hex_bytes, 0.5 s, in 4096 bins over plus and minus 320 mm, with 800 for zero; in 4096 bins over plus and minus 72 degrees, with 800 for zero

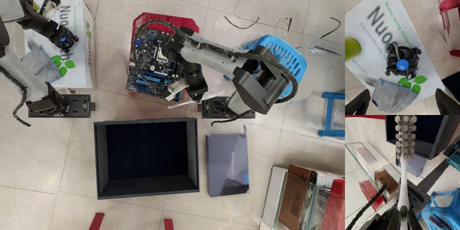R 171 803 35, 27 71 -65, -11 69 71, 11. L -369 979 310, 8 99 11, 87 -2 -49, 92. Camera 1354, 11 99 -3, 99 -11 0

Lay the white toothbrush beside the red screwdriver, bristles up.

4FC9247F77BE8A98EEFFF800800800800800800000
